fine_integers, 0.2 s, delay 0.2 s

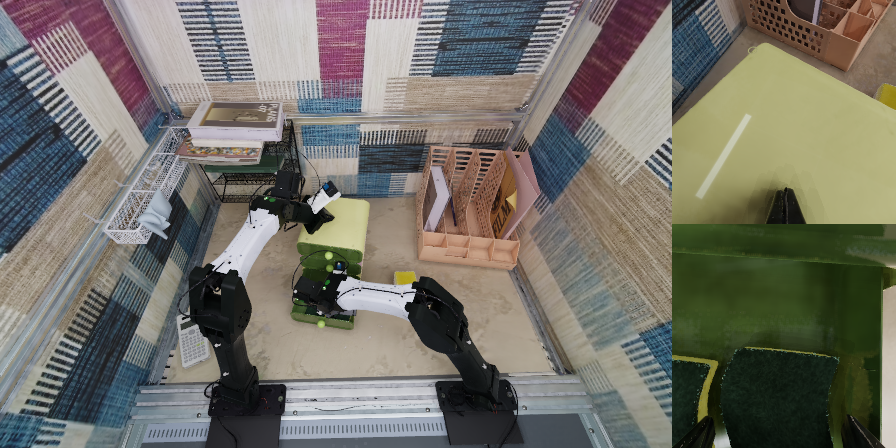R 262 50 49, 44 -15 -89, -18 -98 7, 76. L 444 75 240, 35 -70 -63, -90 -43 -3, 0. Camera -115 54 906, 63 0 -78, -2 -100 -2
26191,5030,4888,29373,-2456,6980,7562,44359,7546,24013,20971,-13483,10241,0

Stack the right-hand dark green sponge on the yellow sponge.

26251,4932,4923,29305,-2478,7008,7603,44085,7470,22935,21115,-13409,9789,0
